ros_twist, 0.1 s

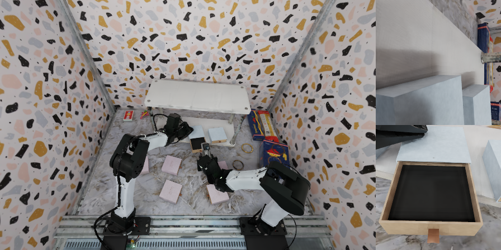R 322 -50 97, 89 14 -43, 18 -98 3, 23. L 479 11 113, 54 -67 -51, 5 -58 81, 5. Camera -117 52 870, 64 -2 -77, -1 -100 2

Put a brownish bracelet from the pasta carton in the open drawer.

right_twist: {linear: {x: -0.039, y: -0.089, z: 0.061}, angular: {x: 0.04, y: 0.11, z: -0.10}}
right_gripper: {position: 0.024}
left_twist: {linear: {x: 0.000, y: 0.000, z: 0.000}, angular: {x: 0.00, y: 0.00, z: 0.00}}
left_gripper: {position: 0.005}
